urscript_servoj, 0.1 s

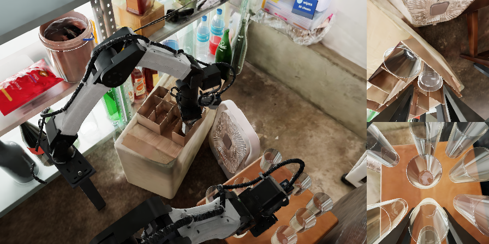R joints -13 75 30 -12 0 0, 289 -294 166, 52 -11 -85, -21 -98 -1, 50. L joints -18 135 94 -50 0 12, 404 102 80, -2 1 -100, -49 -87 0, 56. Camera -32 -327 960, 39 40 -83, 72 -69 0
servoj([-0.2199, 1.3115, 0.5151, -0.2121, -0.0032, 0.0002]) # right
rq_move(119) # right
servoj([-0.3107, 2.3527, 1.6331, -0.8764, -0.0031, 0.2077]) # left
rq_move(103) # left

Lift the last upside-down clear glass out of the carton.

servoj([-0.2203, 1.3228, 0.5114, -0.2014, -0.0038, 0.0001]) # right
rq_move(235) # right
servoj([-0.3123, 2.3709, 1.6165, -0.8355, -0.0033, 0.2235]) # left
